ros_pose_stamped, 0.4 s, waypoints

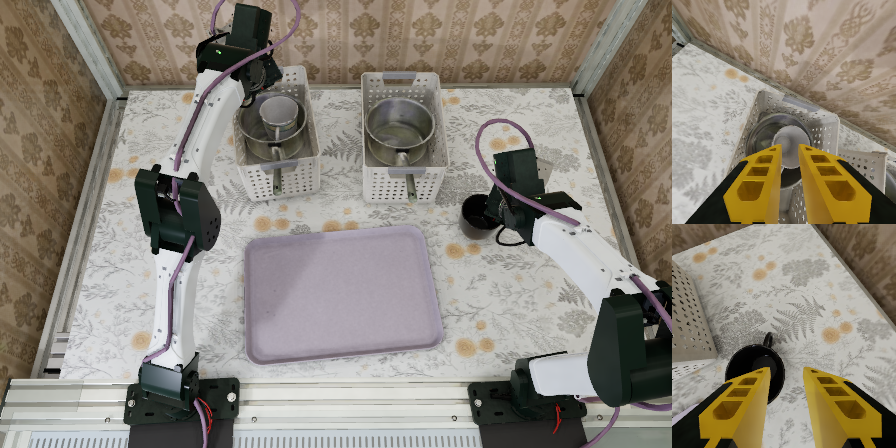R 337 -306 119, 54 -26 -80, -44 -90 0, 33. L 583 194 210, 66 8 -75, 41 -87 27, 16. Camera -161 28 956, 48 0 -88, 0 -100 0
right_pose: {position: {x: 0.3365, y: -0.3056, z: 0.1191}, orientation: {x: 0.923, y: -0.213, z: 0.311, w: 0.071}}
right_gripper: {position: 0.0332}
left_pose: {position: {x: 0.5826, y: 0.1943, z: 0.2103}, orientation: {x: 0.901, y: 0.247, z: 0.352, w: 0.053}}
left_gripper: {position: 0.0164}

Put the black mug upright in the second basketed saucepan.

right_pose: {position: {x: 0.3363, y: -0.3008, z: 0.1218}, orientation: {x: 0.921, y: -0.207, z: 0.327, w: 0.051}}
right_gripper: {position: 0.0336}
left_pose: {position: {x: 0.5826, y: 0.1943, z: 0.2103}, orientation: {x: 0.902, y: 0.243, z: 0.352, w: 0.056}}
left_gripper: {position: 0.0157}
